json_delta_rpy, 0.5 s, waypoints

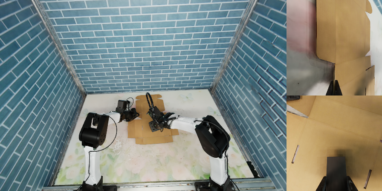R 373 -24 41, 43 17 -89, 36 -93 0, 28. L 480 94 29, 43 -62 -65, 3 -71 70, 2. Camera -115 43 857, 69 0 -72, -3 -100 -3

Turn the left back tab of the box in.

{"right": {"position": {"x": 0.0, "y": 0.0, "z": -0.2}, "grip": 0.19}, "left": {"position": {"x": 3.4, "y": -0.2, "z": 6.8}, "rotation": {"roll": -0.6, "pitch": -1.2, "yaw": 0.2}, "grip": 0.00}}
